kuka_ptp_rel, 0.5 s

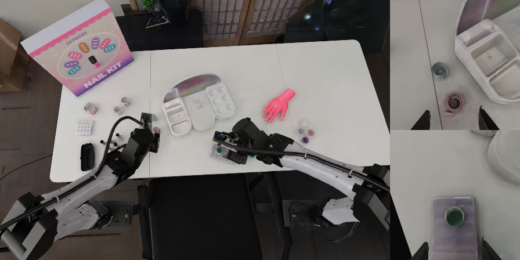R joints 50 99 64 -27 -10 -19, 238 -70 70, 15 47 -87, 95 -32 0, 53. L joints -39 79 35 0 -19 -18, 311 219 84, 74 -17 -65, -22 -97 -1, 47. Camera 51 46 898, 31 1 -95, 0 -100 -1

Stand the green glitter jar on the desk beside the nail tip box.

R: PTP_REL {A1 1.09, A2 6.27, A3 0.28, A4 6.20, A5 0.49, A6 0.93}
